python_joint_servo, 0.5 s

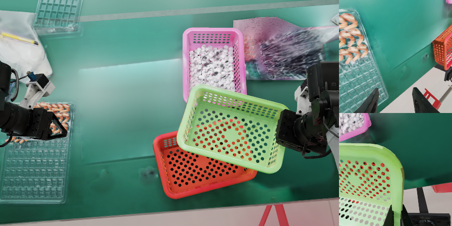R joints 1 94 88 -80 -11 17, 304 -275 183, 6 20 -98, -26 -94 -21, 10. L joints 4 106 82 -69 32 14, 335 243 117, 0 -53 -85, -17 -84 52, 50. Camera 52 -31 1037, 34 1 -94, 2 -100 0
right.servo_j([0.017, 1.641, 1.539, -1.405, -0.192, 0.289])
right.gripper.move(0.010)
left.servo_j([0.064, 1.843, 1.426, -1.198, 0.558, 0.252])
left.gripper.move(0.050)

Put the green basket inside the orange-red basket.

right.servo_j([0.168, 1.837, 1.606, -1.358, -0.226, -0.111])
right.gripper.move(0.000)
